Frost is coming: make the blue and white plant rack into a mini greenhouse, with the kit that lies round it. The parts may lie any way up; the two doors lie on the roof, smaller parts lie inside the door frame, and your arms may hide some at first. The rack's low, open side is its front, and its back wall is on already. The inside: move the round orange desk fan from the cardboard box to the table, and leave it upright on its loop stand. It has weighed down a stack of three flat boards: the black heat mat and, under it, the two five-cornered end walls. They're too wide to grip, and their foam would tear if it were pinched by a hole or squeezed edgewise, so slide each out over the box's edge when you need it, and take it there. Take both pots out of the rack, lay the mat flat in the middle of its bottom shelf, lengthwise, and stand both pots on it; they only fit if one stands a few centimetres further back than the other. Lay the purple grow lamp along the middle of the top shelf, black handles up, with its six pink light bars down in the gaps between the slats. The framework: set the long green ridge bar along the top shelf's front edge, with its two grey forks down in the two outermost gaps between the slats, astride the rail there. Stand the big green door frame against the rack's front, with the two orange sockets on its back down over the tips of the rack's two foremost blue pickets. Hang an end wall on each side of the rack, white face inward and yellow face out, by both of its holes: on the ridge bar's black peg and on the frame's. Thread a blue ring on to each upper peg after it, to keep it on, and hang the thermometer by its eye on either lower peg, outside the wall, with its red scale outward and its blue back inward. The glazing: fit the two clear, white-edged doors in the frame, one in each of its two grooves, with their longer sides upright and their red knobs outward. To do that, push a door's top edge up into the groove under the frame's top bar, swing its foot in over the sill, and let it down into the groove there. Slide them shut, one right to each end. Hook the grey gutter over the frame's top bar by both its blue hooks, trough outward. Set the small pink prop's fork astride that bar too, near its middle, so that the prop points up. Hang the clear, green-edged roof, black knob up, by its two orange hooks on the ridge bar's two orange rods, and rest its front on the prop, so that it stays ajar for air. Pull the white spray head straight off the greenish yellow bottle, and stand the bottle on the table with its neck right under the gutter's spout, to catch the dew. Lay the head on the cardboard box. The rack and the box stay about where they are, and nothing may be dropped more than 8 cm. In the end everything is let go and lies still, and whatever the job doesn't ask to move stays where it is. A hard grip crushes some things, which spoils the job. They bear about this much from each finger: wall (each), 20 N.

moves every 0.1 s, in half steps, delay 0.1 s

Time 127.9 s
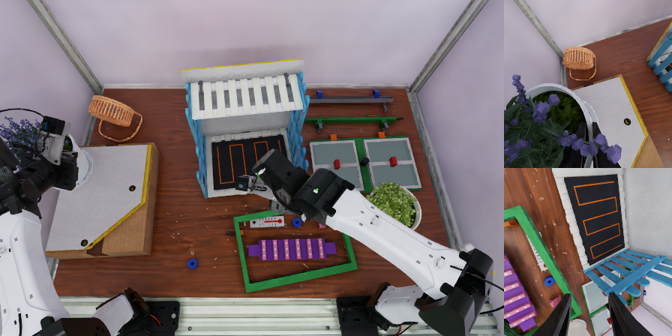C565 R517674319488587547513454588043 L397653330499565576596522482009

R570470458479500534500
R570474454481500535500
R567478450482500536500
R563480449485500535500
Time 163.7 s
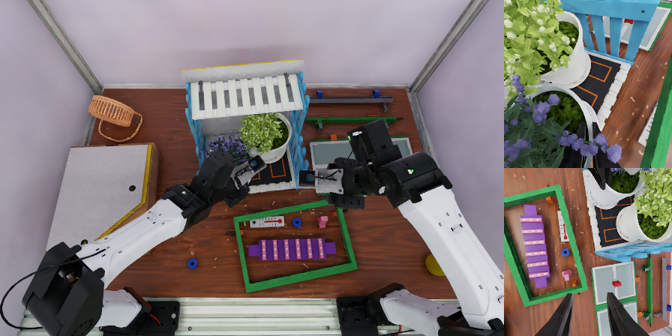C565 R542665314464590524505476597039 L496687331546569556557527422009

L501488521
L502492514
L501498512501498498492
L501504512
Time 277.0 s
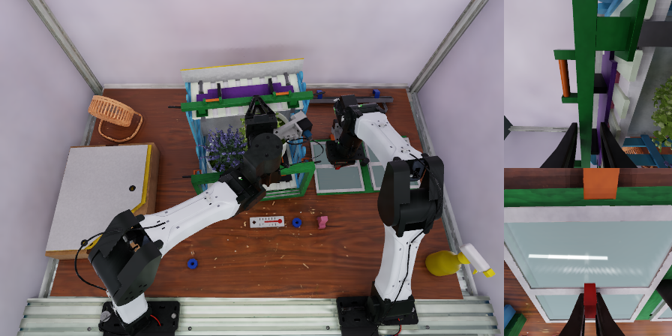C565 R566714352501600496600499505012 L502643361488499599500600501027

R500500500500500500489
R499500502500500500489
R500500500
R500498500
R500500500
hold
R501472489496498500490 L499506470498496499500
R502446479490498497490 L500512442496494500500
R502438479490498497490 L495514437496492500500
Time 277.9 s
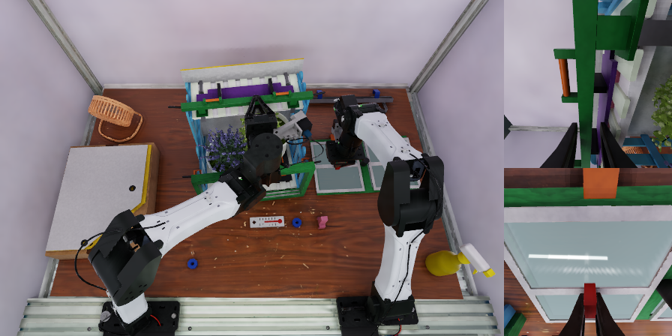C565 R566713352501600495600499505012 L502643360487500599500600500027

R508420493504496500490 L480514428490496502500
R515410501518492504490 L461522430482496505500
R515410505522492504490 L452522443482496505500
R525396503533494505490 L437518456480494504500
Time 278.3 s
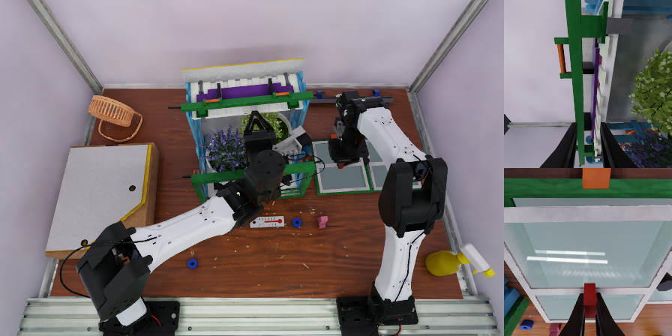C565 R567709351502600492600498507012 L502645351487503599500600497027

R532396498538494505490 L426524466477492502500
R535406493539494506490 L414534471473492505500
R530410488543496508490 L404534473471490504500
R520412487547498508490 L401536474472492502500
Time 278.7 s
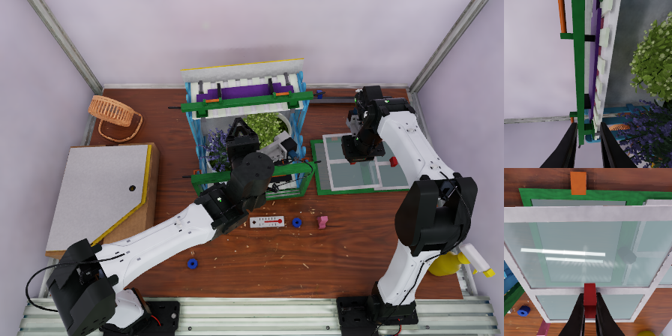C565 R572697349501600504600499508012 L493644346484510598503599490027

R511414483547498508490 L410538471470494501500
R498416481547498508490 L410540471470494498473
R488422479547498508490 L410540474469494496473
R483430476547496510490 L408542475469492496489
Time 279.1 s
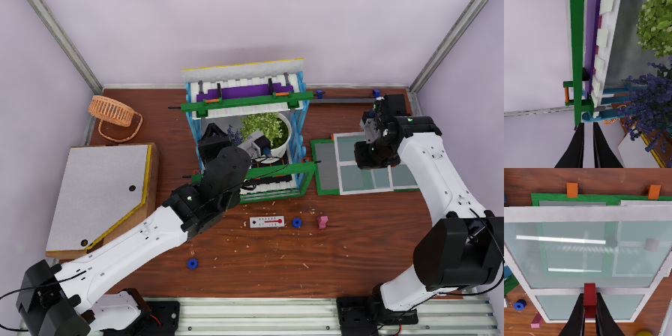C565 R577687342500597523600498508012 L476644343479521595508598480006

R479432474547498510490 L408542475468490493500
R479432474547498510490 L409540477467490490500
R477432475547498508490 L410536478468490489500
R475434474549502509490 L410524480469486487500
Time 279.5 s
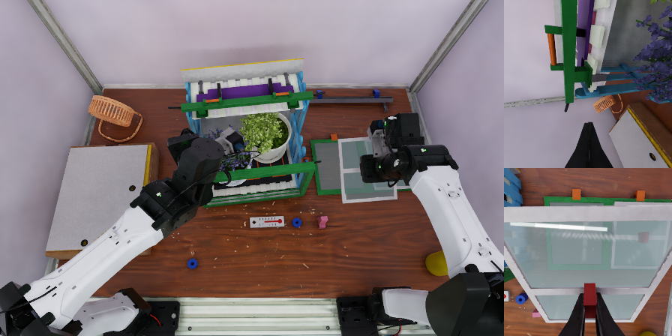C565 R577681333499593537600498508012 L461646342473533590516594470000

R474434476549504509490 L412510479470484483500
R478436478549506509490 L418504482473484482500
R475434483552510508490 L415506478473482482500
R472434484554514509490 L415512474472480484500
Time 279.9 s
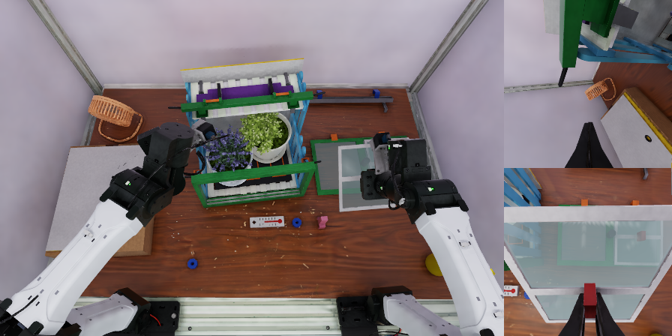C565 R574677326497587550600499508012 L447646342468544584526589463000

R474438489549514509490 L428512474475484488500
R466438492555516511490 L429514472474482489500
R455438491558518513490 L427516471471478490500
R462444497551516514490 L441518475474482494500
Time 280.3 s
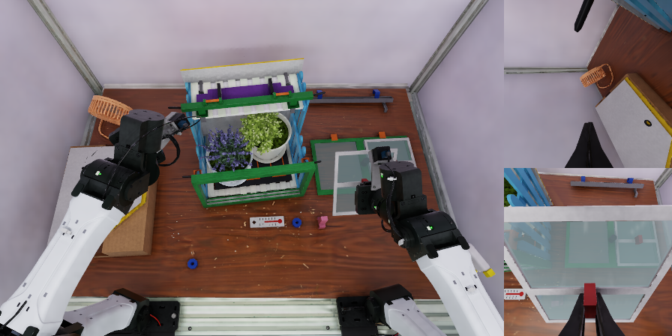C565 R568673319498575566600498506012 L432645340461554574539583460000

R455438500554518518490 L442524473471480495500
R450436502555520520490 L439530470470478494500
R445442498553516519490 L443528472473480496500
R444440497551514523490 L444526468475478497500
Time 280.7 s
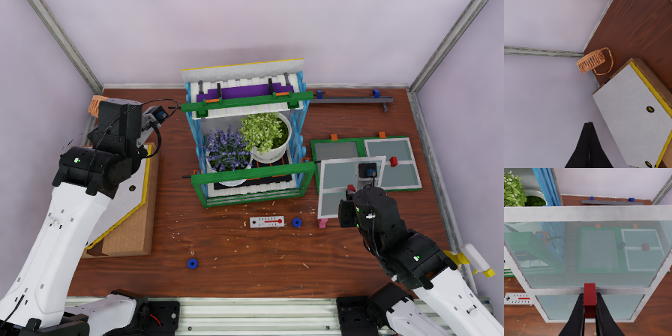C565 R557671314496563577600498507012 L422645338454562564548578459000

R443440499549516527490 L450528466473480496500
R432442493550512529490 L445526466473478496500
R452446498540512528490 L459524471478484496500
R453452501537512529490 L462526468478484496500
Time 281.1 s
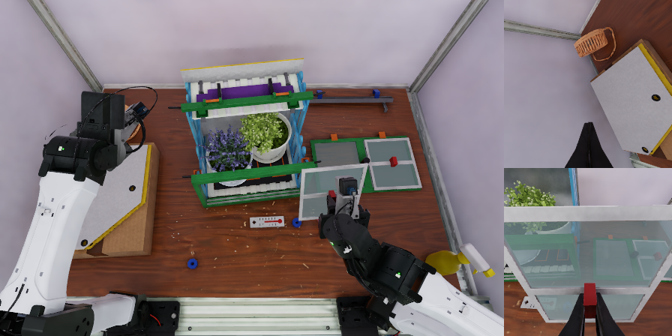C565 R545670310491550586599499510012 L413646336448567553554574460000

R445454499535512528490 L462528468476482495500
R422462491535504528490 L451528469476478495500
R443462494529506528490 L465528472479482497500
R446466500527508527490 L464532469479482494500
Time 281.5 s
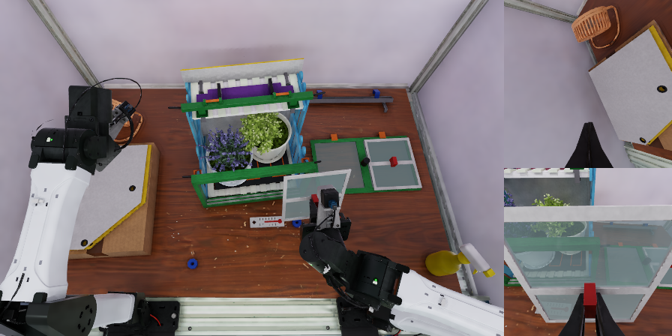C565 R535670308488540591599500513012 L406648334444571543560570462000

R439464501528508529490 L459532466479478492500
R421474497528504525490 L445534466478472491500
R415480496526504524490 L438540467478468489500
R417478501528506525490 L442546469482468487500
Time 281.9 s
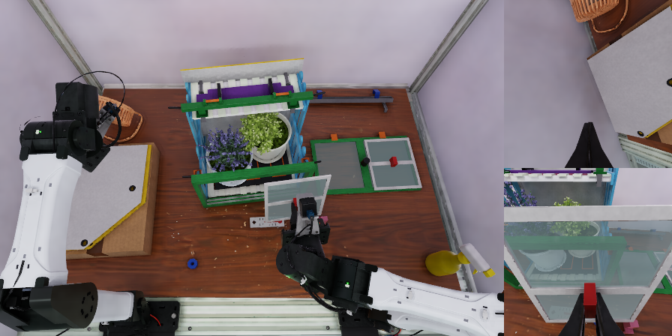C565 R524672307487533594599499514012 L398651331442575532567566466000

R427470504525508526490 L450544471484472488500
R422464504527508527490 L447548472487470485500
R415458505528508529490 L445552475488468483500
R421452506525508530490 L452548476490472484500
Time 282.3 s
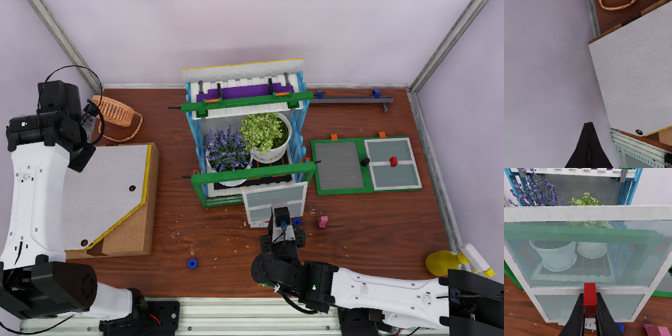C565 R513678307487526596599496514012 L387656329442579519575561477000

R418454504525506530490 L452552476491470482500
R417456501525506530490 L452554476495470479500
R420458500522506529490 L454552480496472480500
R426474506518504527490 L450556475495472482500
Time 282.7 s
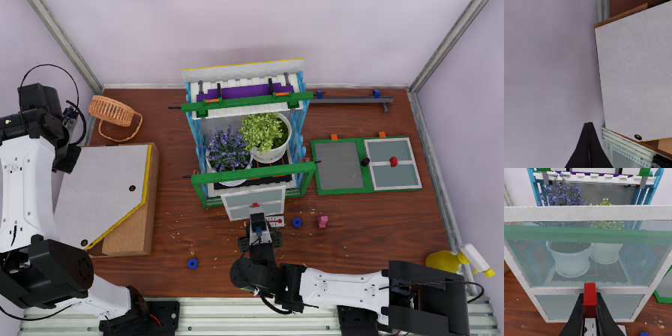C565 R500681307487517598599496514012 L377663327445583509583556490000

R438480512514502527490 L452556479497472483500
R446488515513502524490 L453554477499474484500
R462480510511502523490 L471542481497482487500
R473478509507502521490 L480536481496486489500
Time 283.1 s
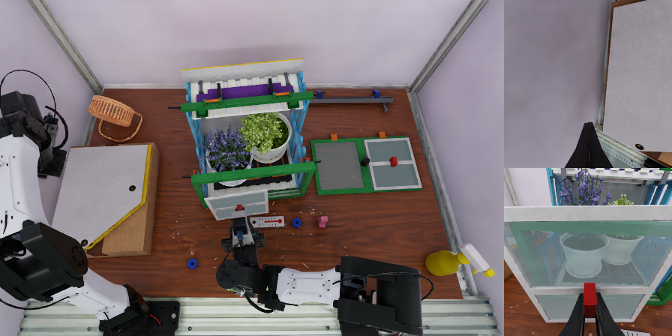C565 R491686308486512598599495514012 L368670324450586502586550504000

R481476511505502522490 L486534480494490490500
R485482513504502520490 L485538477492490489500
R487488513503502517490 L482540473490490488500
R488488512503502517490 L489538477490492488500
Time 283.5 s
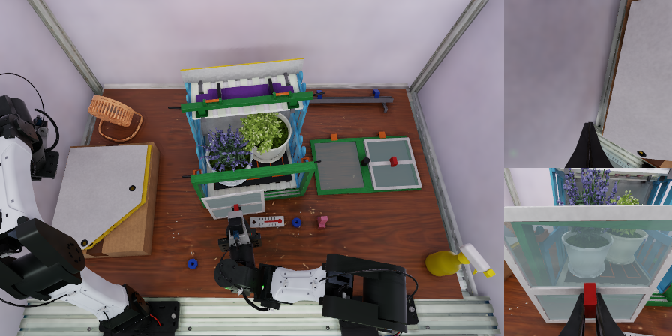C565 R490688309487511598599495514012 L363672323451587500587549511000

R486484511503500517490 L495536478490494488500
R485482508502500519490 L497534479489494490500
R482482509502500519490 L497532479489494490500
R480484508502498519490 L495534478489494490500
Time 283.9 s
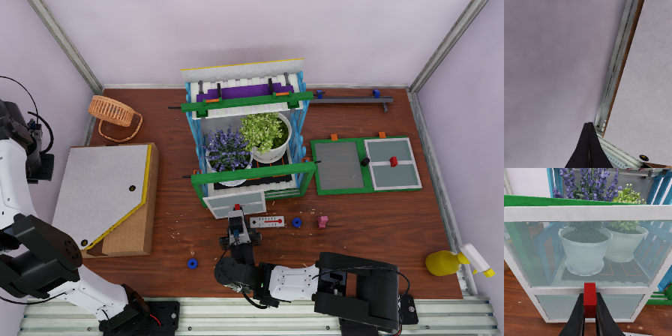C565 R490691310488512599599494513012 L361674322452588498587547514000

R481482506502498519490 L499532479489496490500
R484478505502498519490 L503528481489496490500
R484472505504498520490 L508524484491498491500
R484472505504498520490 L510524485491500491500
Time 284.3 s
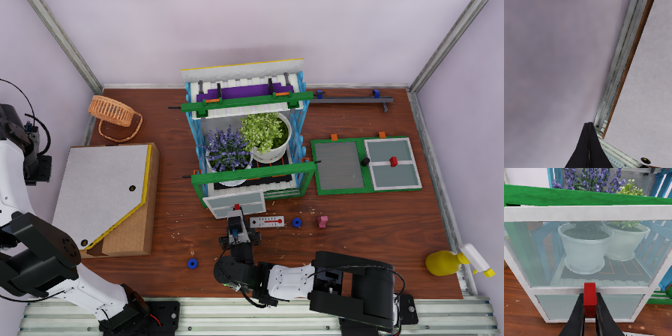C565 R490693311488512599599493513012 L359675321453588497587547516000

R485472504504498520490 L510522485490500493500
R485472504502498519490 L509520482488500492500
R486474502501498516490 L509520482490500493500
R490480502501498512490 L508518484490500493500
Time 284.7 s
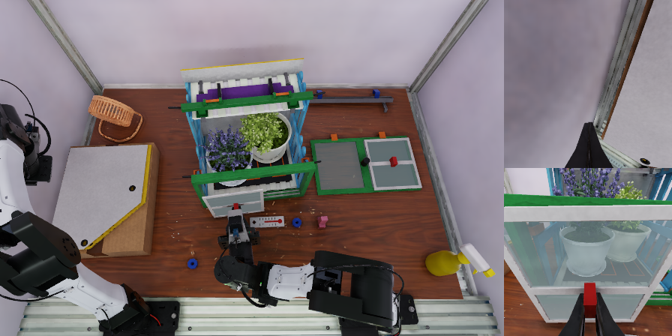C565 R489691311487511599599497513012 L359676321454589496587546516000

R495486502500500509490 L508512488492500494500
R497488501501500507490 L505506494
R500490500 L504502497
R500492500
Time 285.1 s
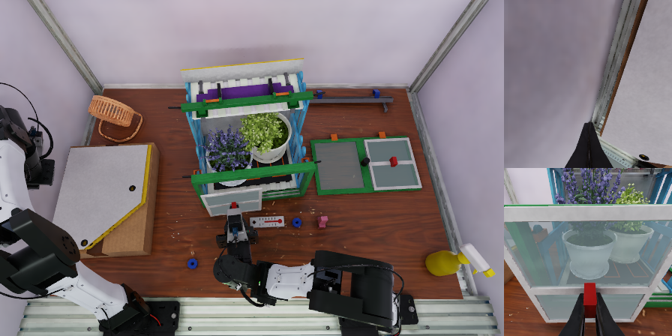C565 R488690311487510599599500514012 L360678319457590492589544515000

R500494500 L499494502
R501496498 L499494502
R501494498 L498494504
R500496500 L498494504
R501496498 L498494504
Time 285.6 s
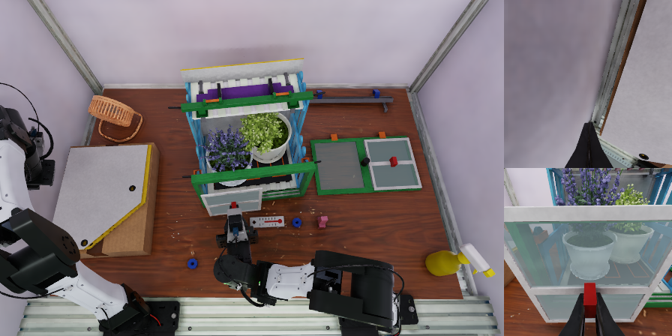C565 R488690311486510599599501514012 L360679319457590492589544514000

L498494504
L498494504
L498496504
L499496502
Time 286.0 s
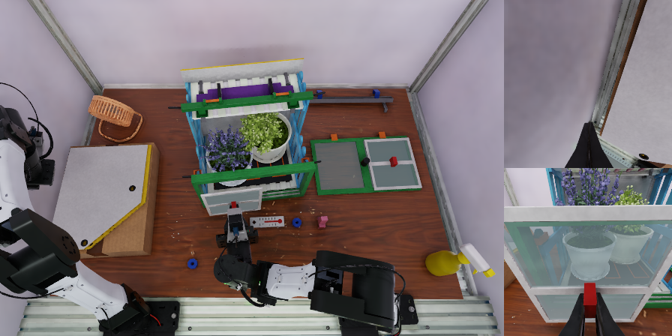C565 R488689311486510599599502514012 L360678319457590492589544515000

hold
hold
R502520505495500497490
R501538512491500496490
R500552518486498493490
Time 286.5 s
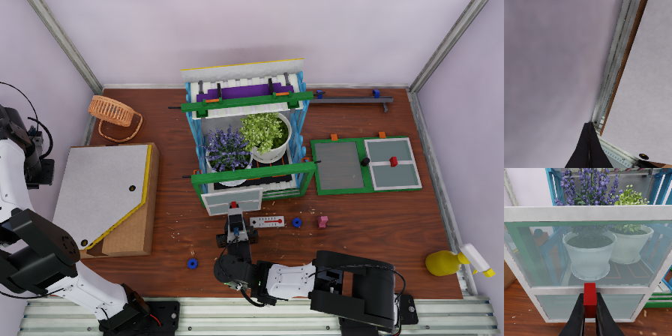C565 R488690312486510599599503514012 L360678319457590492589544515000

R497560523483498489490
R497552516486498488490
R495544520485498486490
R497538523485498486490
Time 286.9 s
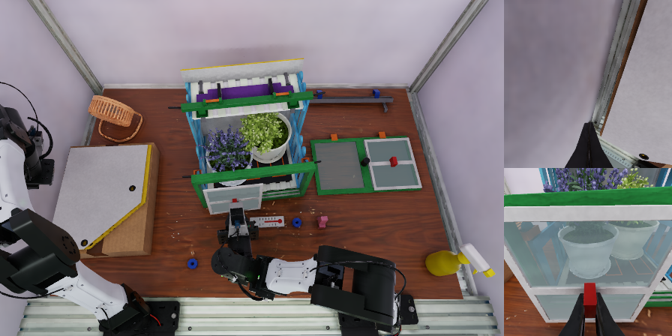C565 R488693315486516598599504513012 L360678319457590492589544515000

R499534524487498487490
R499518529489500490490
R497504532489502495490
R494498526493502496490
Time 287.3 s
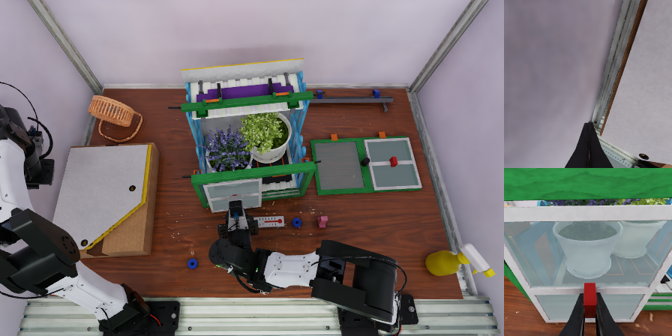C565 R488695318487521597599501513012 L360678319457590492589544515000

R497500516
R500506504
hold
hold
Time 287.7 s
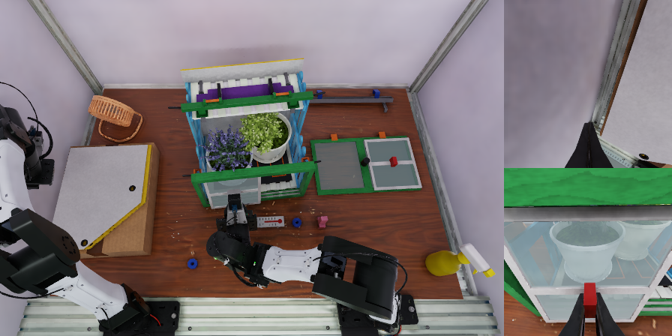C565 R487695321488523596599501512012 L360678319457590492589544515000

hold
hold
hold
hold
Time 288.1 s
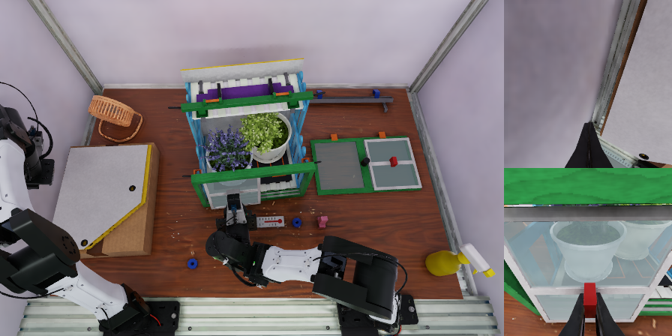C565 R487695321488524596599500513012 L360678319457590492589544515000

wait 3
R501494498
R503486499502502501490
R503480499
R501472498503502504490
R501476498
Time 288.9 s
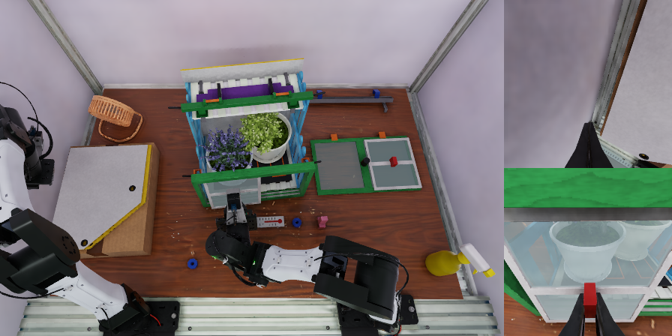C565 R487694321488524596599500512012 L360678319457590492589544515000

R501484498
R503492499
R503496499
R503494499
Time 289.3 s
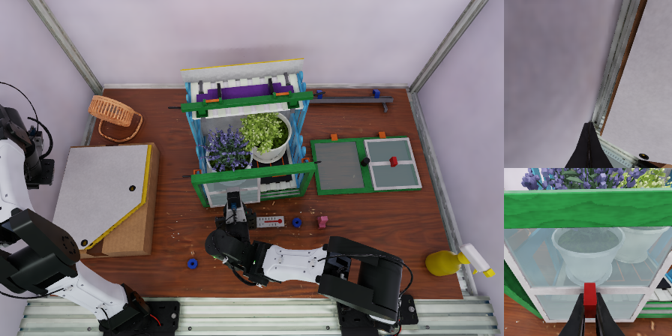C565 R487692321488524596599501512012 L360678319457590492589544515000

R503496499
R503494499
R503496499
R503496499
R503496499
R503496499
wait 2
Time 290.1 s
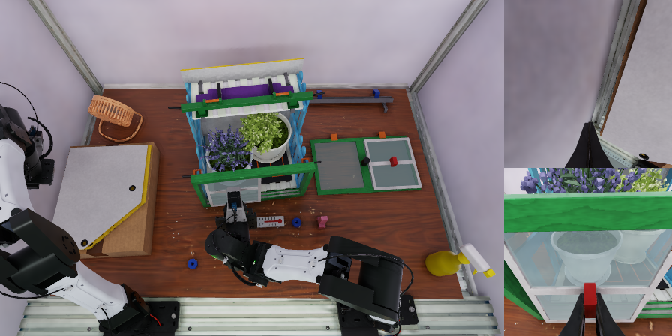C565 R487692321489523597599501512012 L360678319457590492589544515000

hold
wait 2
R496490504508498502490
R492476507515498505490
R492480512520498505490
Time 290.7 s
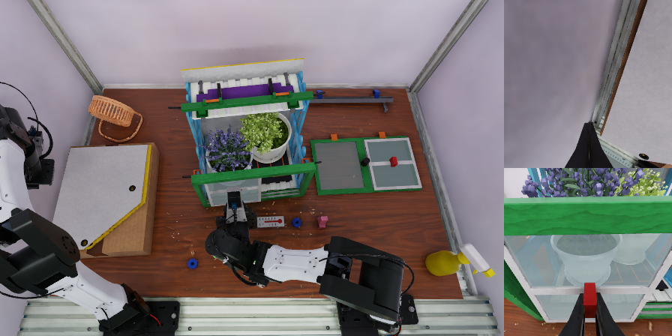C565 R487690322488522597599502512012 L360678319457590492589544515000

R496490512521498503490
R502512510514500498490
R505526509510500494490
R505532507506500492490
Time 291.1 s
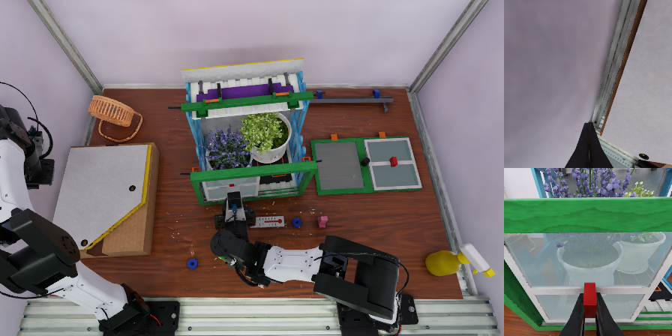C565 R486687323487514598599505513012 L360678319457590492589544515000

R505532507506500492490
R506532505504500493490
R504528504504500493490
R505522503
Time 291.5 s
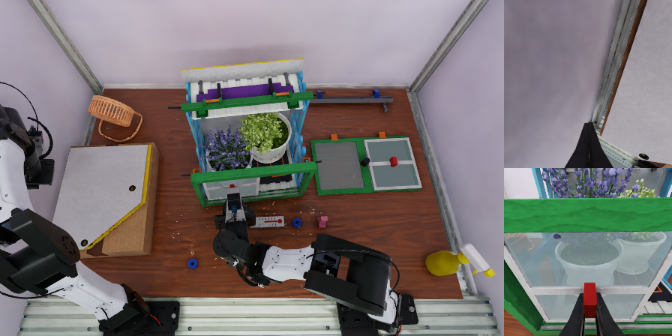C565 R486689323487511599599503512012 L360678319457590492589544515000

R505522503
R505524503501500494490
R505526503499500493490
R505524503499500493490
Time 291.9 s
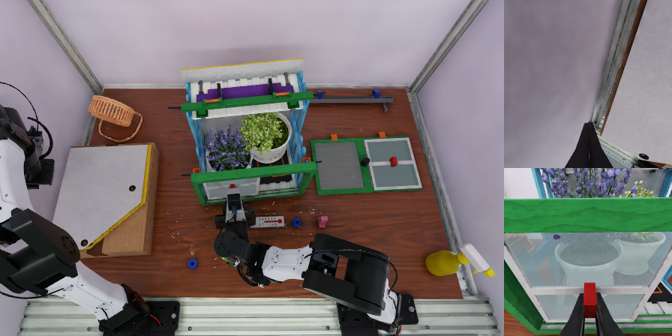C565 R486689323488510599599503512012 L360678319457590492589544515000

R502514501
hold
hold
hold
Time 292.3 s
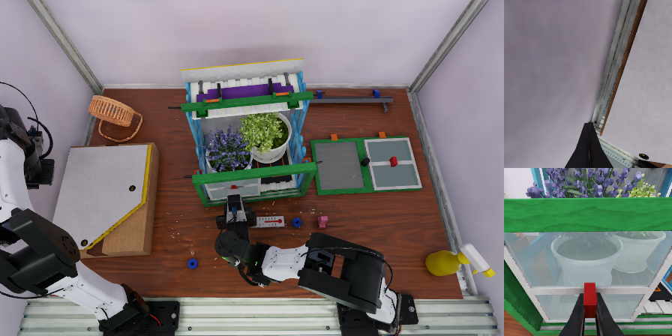C565 R487691324488511599599501512012 L360678319457590492589544515000

hold
R498502499500498500514
R498502499500498500511
R498502499500498500509
R501506498
